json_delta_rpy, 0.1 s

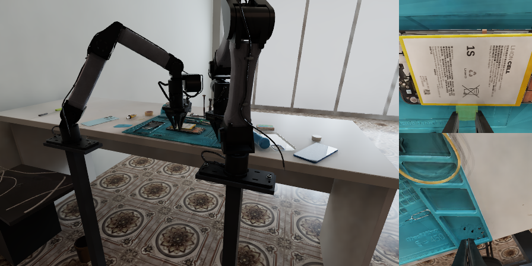R 185 -211 32, -1 0 -100, -38 -92 1, 3. L 247 -6 26, 0 -1 -100, -3 -100 1, 19. Camera -526 -410 316, 87 34 -34, 37 -93 0

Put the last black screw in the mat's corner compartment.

{"right": {"position": {"x": -0.1, "y": -0.5, "z": -1.9}, "rotation": {"roll": -0.3, "pitch": 0.7, "yaw": 0.0}, "grip": 0.00}, "left": {"position": {"x": -0.5, "y": -0.1, "z": 0.0}, "grip": 0.05}}
